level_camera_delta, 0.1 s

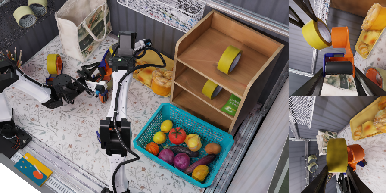R -96 927 902, -14 57 81, 39 79 -48, 42. L -203 1044 900, 70 -6 71, 22 97 -13, 60. Camera 1248, 0 81 59, 100 1 0

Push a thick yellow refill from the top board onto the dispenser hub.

R486480513509498508458 L500500500500500500459
